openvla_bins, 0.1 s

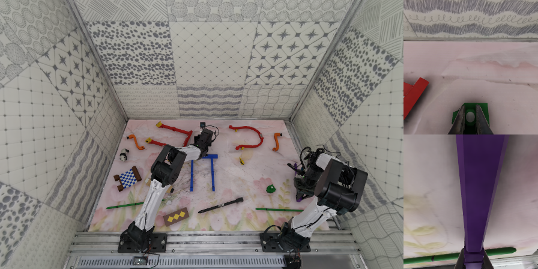R 485 310 854, -8 85 53, 97 20 -17, 16. L 5 10 1093, -1 -36 93, 100 0 1, 14. Camera 881, 0 -64 -77

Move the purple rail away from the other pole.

128 127 127 128 128 128 0 128 128 128 128 128 128 0
